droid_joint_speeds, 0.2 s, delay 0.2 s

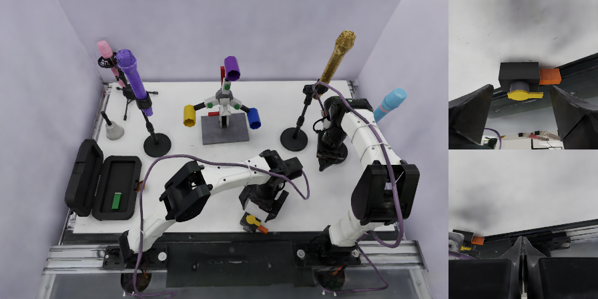R joints -1 94 79 -77 0 13, 249 -299 151, -1 0 -100, -23 -97 0, 0. L joints -68 134 114 -74 4 -36, 131 -86 58, -8 3 -100, -53 -85 1, 79. Camera -157 12 948, 51 1 -86, -1 -100 -1

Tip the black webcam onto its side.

[0.00, 0.00, 0.00, 0.00, 0.00, 0.00, 1.00, -0.01, 0.01, -0.10, 0.14, 0.00, -0.01, 0.14]
